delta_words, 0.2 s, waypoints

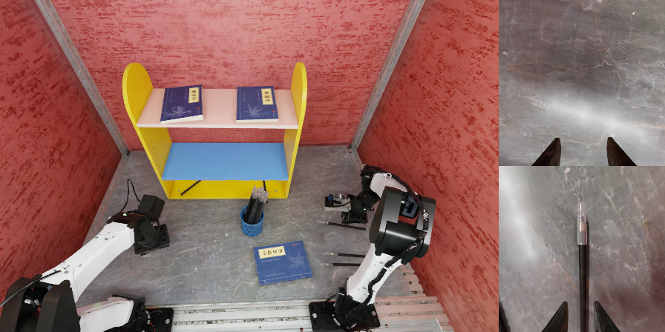R 356 800 438, -20 98 2, 19 2 98, 23. L -315 779 333, -9 97 22, 93 1 36, 41. Camera 855, 0 75 66, 100 0 0

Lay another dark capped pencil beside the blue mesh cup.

R right 1 down 14 away 2 tipaway 1 close 1 L right 0 open 1
